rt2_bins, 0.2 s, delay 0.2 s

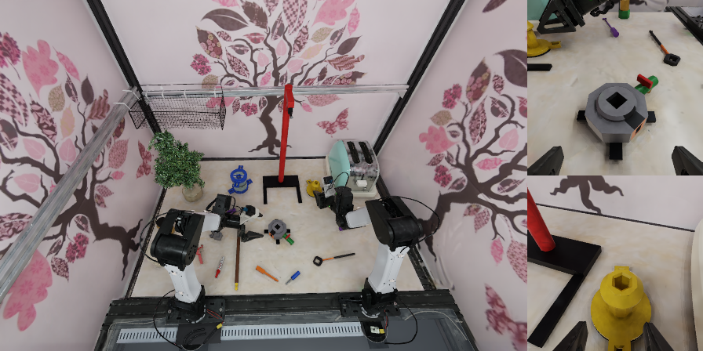R 465 -215 64, 87 28 -41, 30 -95 -1, 45. L 291 76 75, 0 -93 -37, -100 0 -1, 87. Camera -127 63 894, 65 -1 -76, -3 -100 -1

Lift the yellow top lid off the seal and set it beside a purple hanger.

0 128 128 128 128 128 128 125 128 128 128 128 128 128 0
